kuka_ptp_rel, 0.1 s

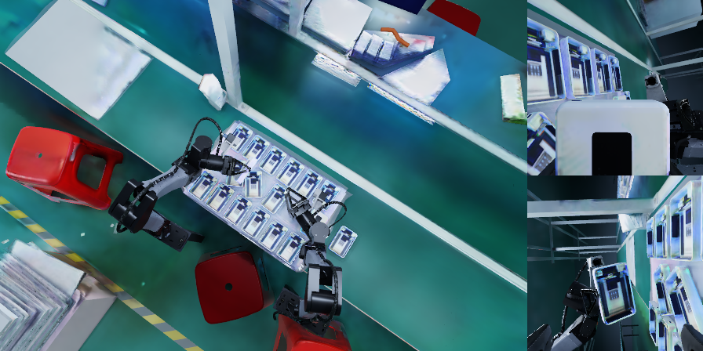R joints 23 105 30 73 -39 90, 339 -52 126, 47 88 -3, -4 -2 -100, 92. L joints -7 90 38 21 56 -46, 346 130 127, 39 -88 -28, -18 -37 91, 67. Camera 113 -71 1317, 20 11 -97, 49 -87 0

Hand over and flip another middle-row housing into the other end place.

R: PTP_REL {A1 -0.08, A2 0.02, A3 0.11, A4 -0.22, A5 -0.19, A6 0.03}
R: GRIP(93.0)
L: PTP_REL {A1 1.45, A2 0.29, A3 2.45, A4 -7.44, A5 -1.18, A6 7.97}
L: GRIP(60.8)
